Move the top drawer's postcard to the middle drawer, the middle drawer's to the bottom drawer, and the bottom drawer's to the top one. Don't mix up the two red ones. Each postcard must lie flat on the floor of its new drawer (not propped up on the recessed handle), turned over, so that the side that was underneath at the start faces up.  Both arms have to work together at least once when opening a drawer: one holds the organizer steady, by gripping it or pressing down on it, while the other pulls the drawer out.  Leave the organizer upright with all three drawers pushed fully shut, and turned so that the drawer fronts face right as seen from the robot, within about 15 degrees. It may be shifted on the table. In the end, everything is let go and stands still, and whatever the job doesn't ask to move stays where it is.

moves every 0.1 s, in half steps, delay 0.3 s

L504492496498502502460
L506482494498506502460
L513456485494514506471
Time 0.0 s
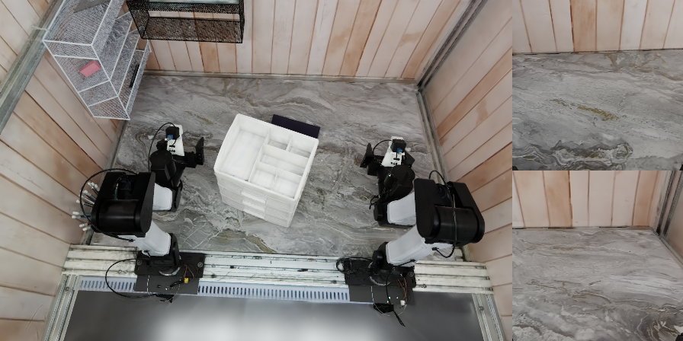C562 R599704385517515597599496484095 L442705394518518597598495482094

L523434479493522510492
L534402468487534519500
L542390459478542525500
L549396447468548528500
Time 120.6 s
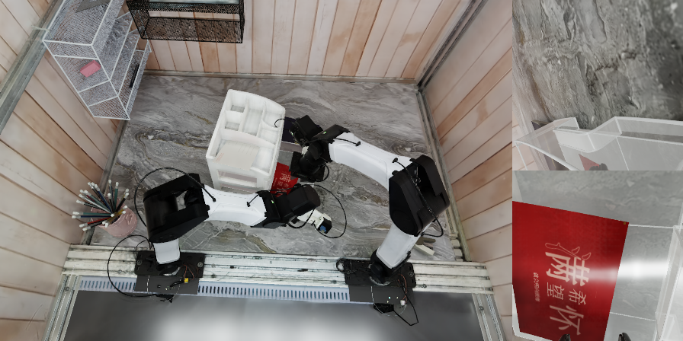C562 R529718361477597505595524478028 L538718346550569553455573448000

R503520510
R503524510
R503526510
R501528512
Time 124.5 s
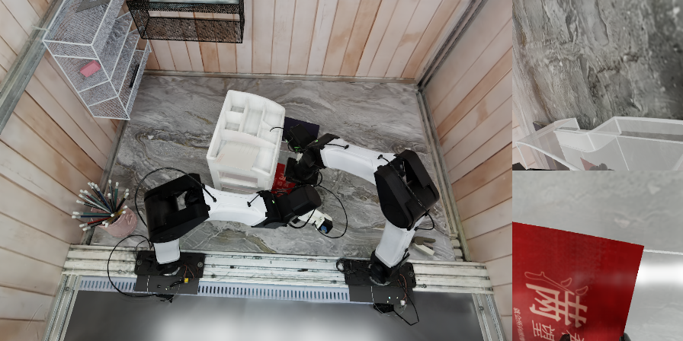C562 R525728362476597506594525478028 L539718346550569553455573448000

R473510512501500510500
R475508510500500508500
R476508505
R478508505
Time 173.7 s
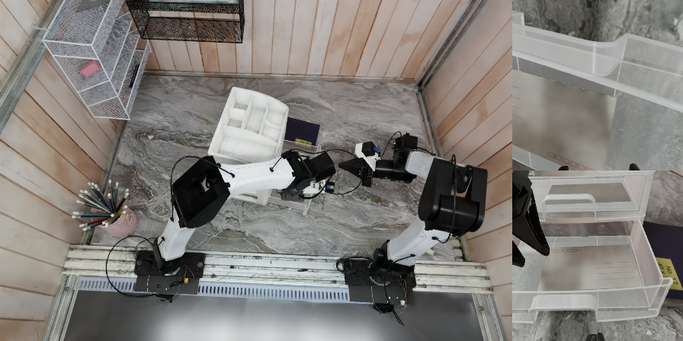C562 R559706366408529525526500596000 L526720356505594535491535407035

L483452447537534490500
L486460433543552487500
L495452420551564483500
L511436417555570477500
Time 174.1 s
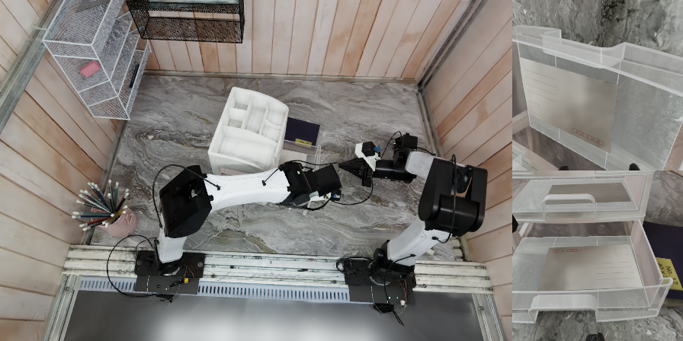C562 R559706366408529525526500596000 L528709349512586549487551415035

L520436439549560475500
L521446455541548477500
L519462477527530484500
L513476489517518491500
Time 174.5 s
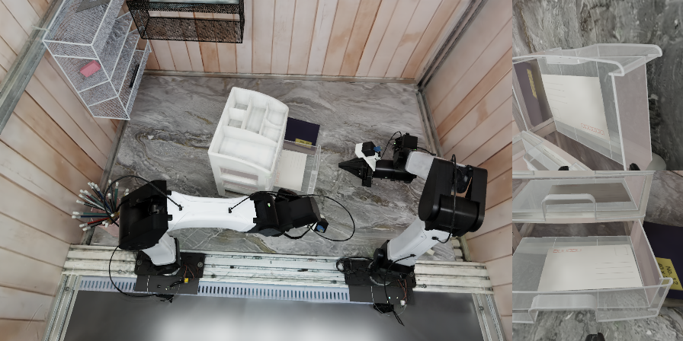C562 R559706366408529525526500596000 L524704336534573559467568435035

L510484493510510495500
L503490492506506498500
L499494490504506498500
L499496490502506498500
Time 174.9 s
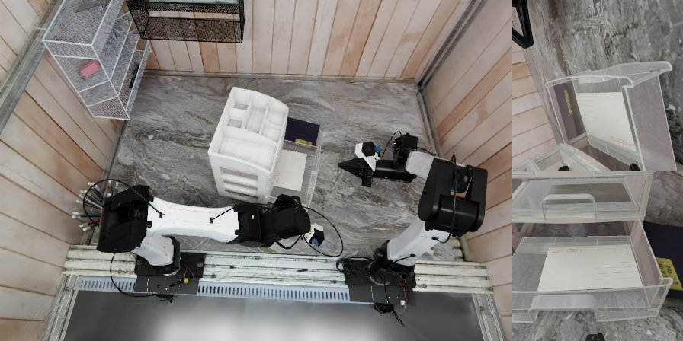C562 R559706366408529525526500596000 L527699333547563562464578449035

L498498492
L498498494
L500500496
hold
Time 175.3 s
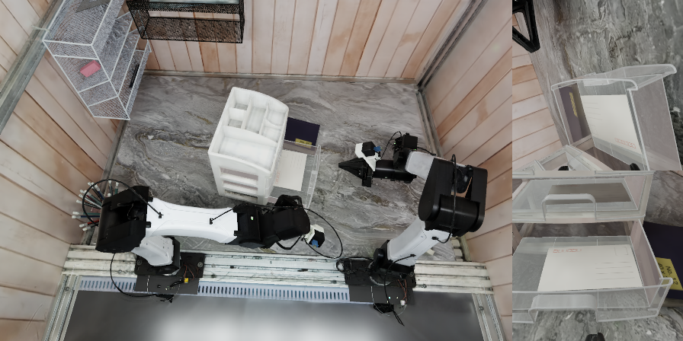C562 R559706366408529525526500596000 L527699333549561562464579451035

hold
hold
R494508494
R487516491
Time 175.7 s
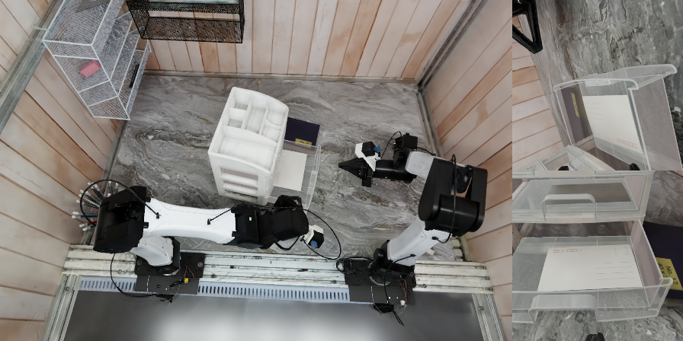C562 R559706366408529525526500596000 L527698332550561562464580452035

R470540476498498498500
R456558467
R445570461500496496500
R446572469504498494500
R451556489510502493500
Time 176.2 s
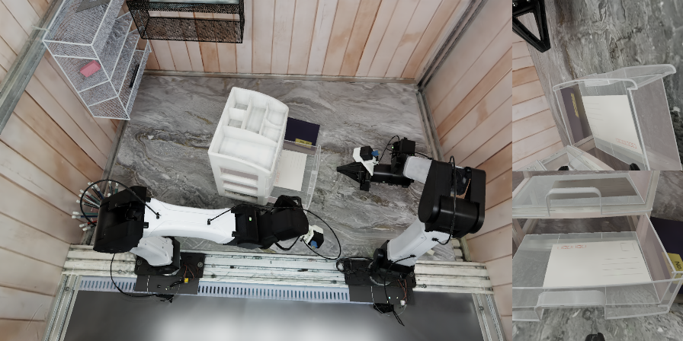C562 R557709363407529525526502596000 L527698332550561562463579452035

R454546501512504495500
R457530515510504497500
R457518525508506498500
R464506526508506498500
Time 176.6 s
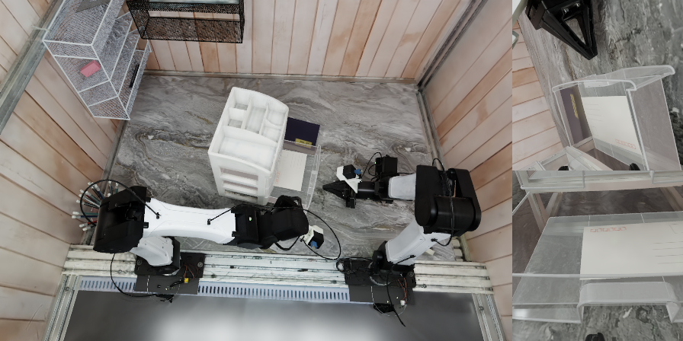C562 R548721353407531520523505597000 L527699332550561561463579451035

R469502518506506500500
R481502509504506500500
R486504499502506500500
R490504493
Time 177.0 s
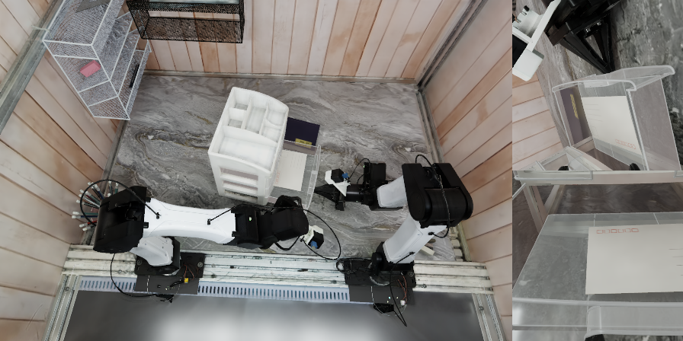C562 R540724354408532521523502597000 L527699332550561561463579451035

R489504485
R489504485
R489502485
R491500491
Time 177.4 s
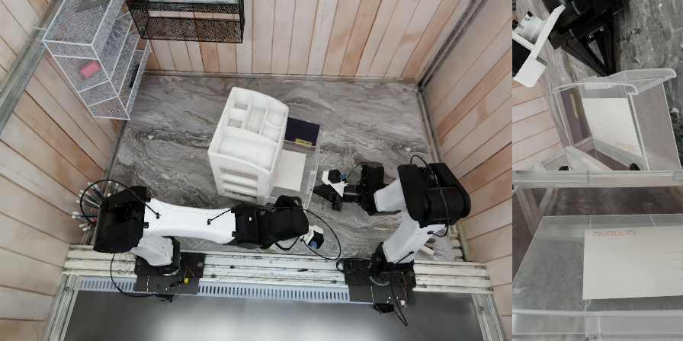C562 R539724353408532524526501597000 L527699332550561561463579451035

R492500495
R494498494
R494498494
R494498494
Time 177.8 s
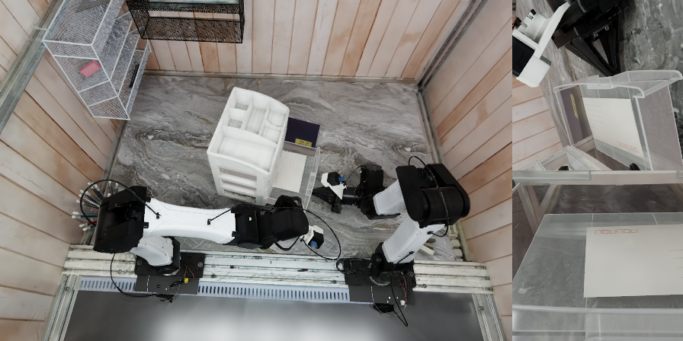C562 R539724352409532524526502596000 L527699332550561561463579451035

R494498494
R496498496
hold
hold
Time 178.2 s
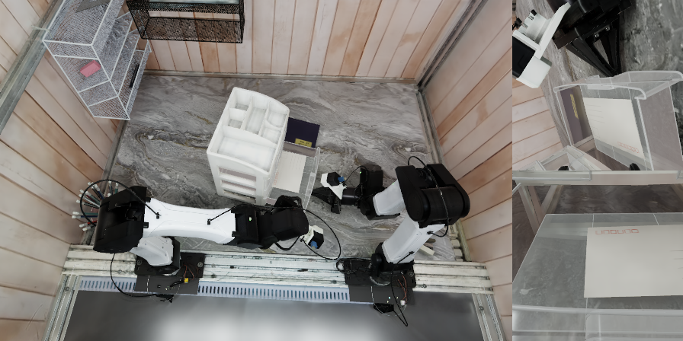C562 R538724352408532524526502597000 L527699332550561561463579451035

hold
R488500505 L496494494502500500512
R478500507 L491486489502500500512
R457500515 L478470475504502498507
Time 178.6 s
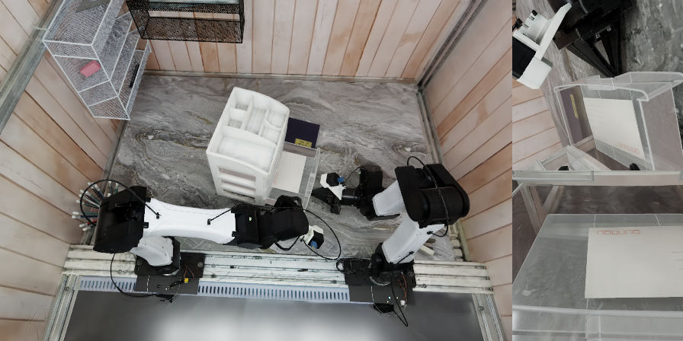C562 R538724351408532524526502597000 L527699332550561561463579451035

R443502524502504500500 L468454464508502496500
R430500534502508500500 L453440455510502495500
R423498547502512500500 L445434449512500495500
R421496555504514502500 L441440456512498497500
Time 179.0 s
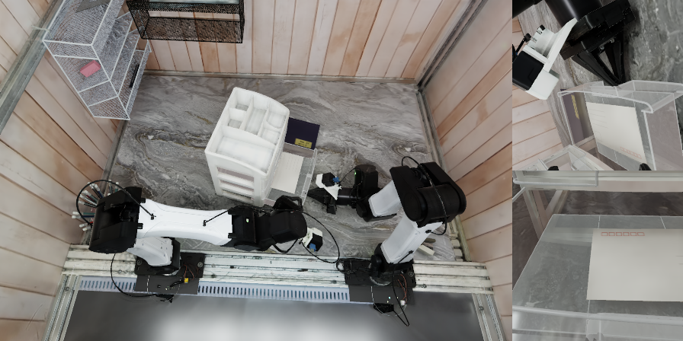C562 R533724351408532522524502597000 L526696329552560560464580452046

R421494557504514502500 L444446463514498499500
R433494554504514502500 L457460479512494501500
R445494550504514502500 L467466490510494501500
R457496545504512502500 L482474501508492501500
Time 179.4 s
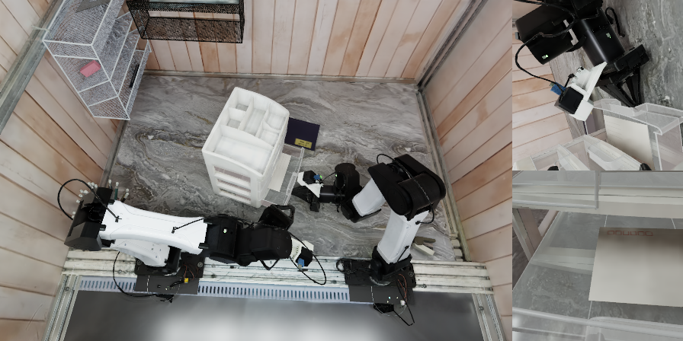C562 R520725353408533521523502597000 L519685319559555560466583457047

R463494544504510502500 L490478505506494500500
R475494542506510502500 L496478506506494498500
R484494539506510502500 L500478504504496496500
R510494535506508502500 L502478504504496496500
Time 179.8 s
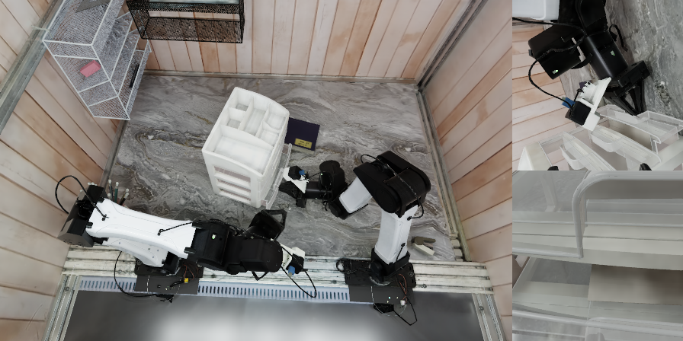C562 R511725357408533523525503597000 L514683316558554561465584459047

R530494534506508502500 L504478504504496496500
R549488545506508502500 L504482502
R561482552506506502500 L502490502
R557472575506506502500
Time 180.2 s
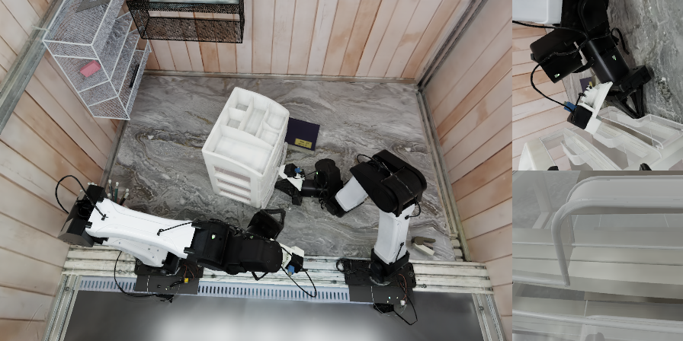C562 R509725359409533524526503596000 L514682316557553563465585459047

R544458595508506503500
R529456606508506503500
R520464601506504504500
R507482580
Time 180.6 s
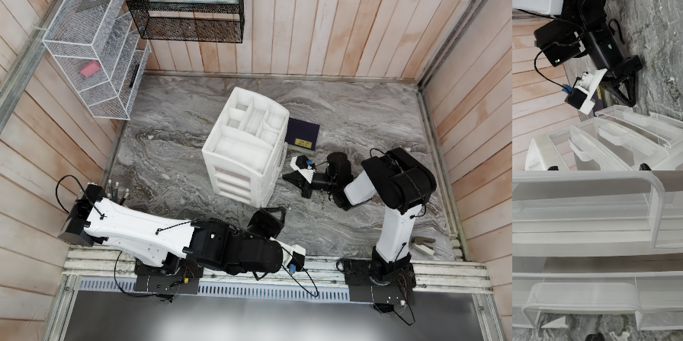C562 R518723368410532529532504595000 L514680317557552564467586460047

R494500564
R483518541
R478522529
R475516522
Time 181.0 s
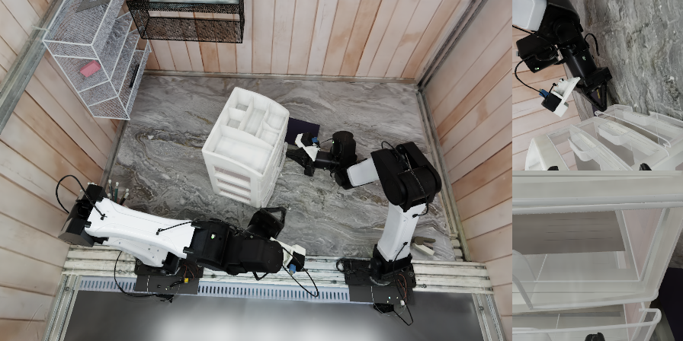C562 R520715383410527533535500594000 L514680317557552564467586460047

R471512520
R477512519500506498500
R481512519500506498500
R487512517
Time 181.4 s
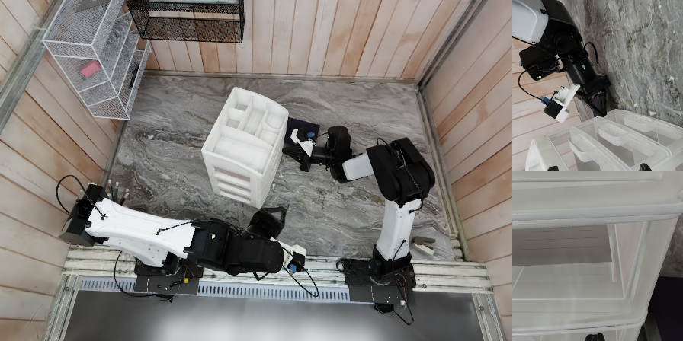C562 R517716386409528532533501594000 L514680317557552564467586460047

R493508518
R495506518
R495506518
R495506518
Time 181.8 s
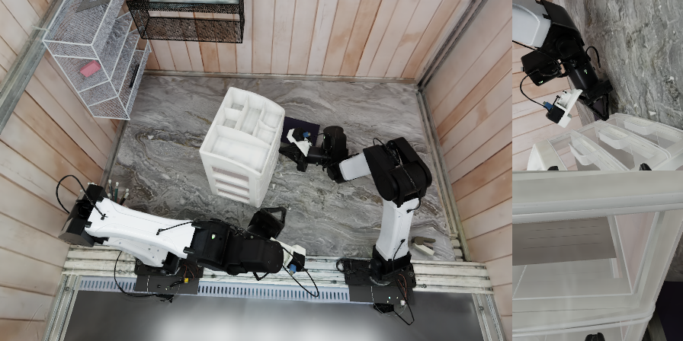C562 R515717387410529532534502594000 L514680317557552564467586460047

R495506518
R497506516
R501502510
R500500506
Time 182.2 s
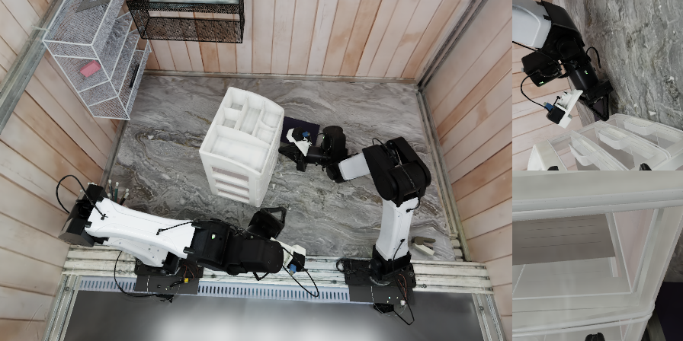C562 R514717387410529532534502594000 L514680317557552564467586460047

R500498504
R500498504
hold
hold
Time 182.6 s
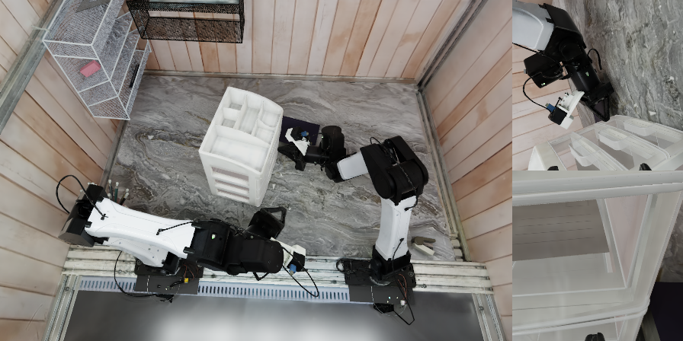C562 R514718388411530533535501594000 L514680317557552564467586460047

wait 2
R498498502
R494498502500498500500
R484498503500496500500
R474500500500492500500
R470502496498490500500
R469506492496490498500
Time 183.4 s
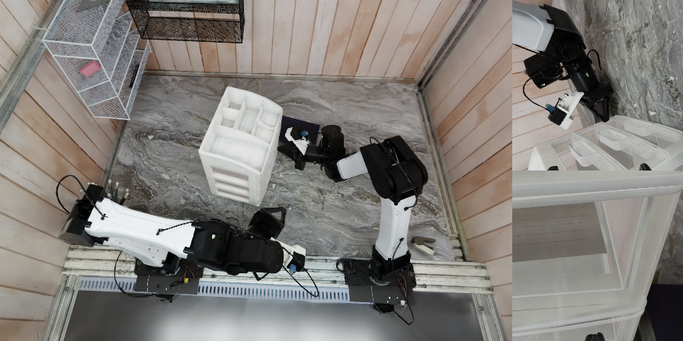C562 R513718389411529534536501593000 L514680317557552564467586460047

R479508487494490498500
R489510483494492498500
R512508475494492498500
R532504470494492498500
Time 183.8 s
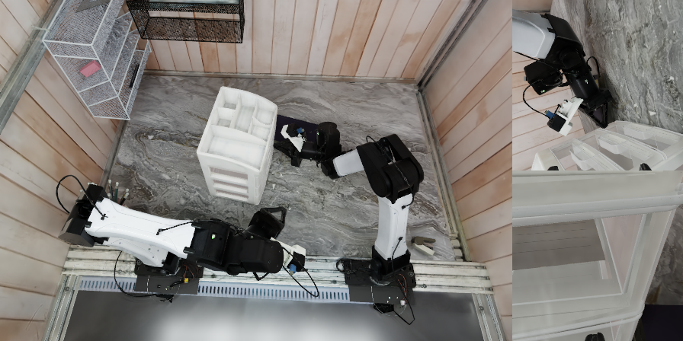C562 R510716391410528533534499594000 L514680317557552564467586460047

R555494454494492498540
R574478441496492498540
R582446429500490500533
R575426417504488502508
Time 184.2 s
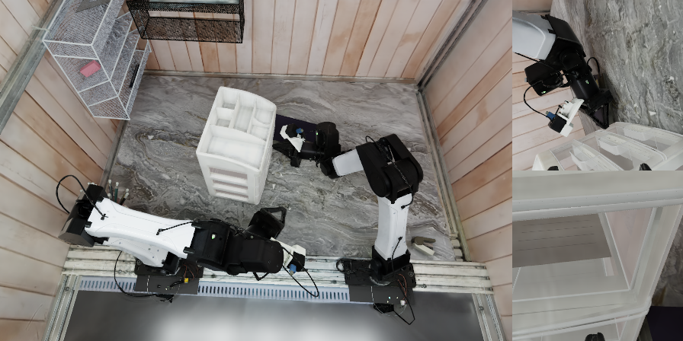C562 R511718390409529531532501595007 L514680317557552564467586460047

R568430408502486502505
R566442404498484500500
R566452402494484498500
R566458400490484499500
